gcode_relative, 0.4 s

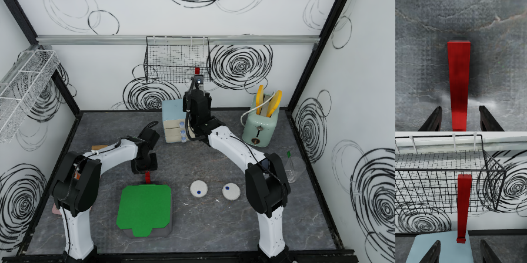R 549 -63 306, 99 2 -16, 1 -100 -6, 44. L 374 155 24, 21 5 -98, 19 -98 -1, 44. Camera -132 -48 895, 63 -2 -77, -2 -100 1

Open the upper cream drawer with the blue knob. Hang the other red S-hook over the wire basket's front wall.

T1 G91 G1 X-40.9 Y13.4 Z-25.2 A-1.1 B5.2 C2.3 S44.8
T2 G91 G1 X-0.1 Y0.0 Z1.1 A0.0 B0.0 C0.0 S44.7
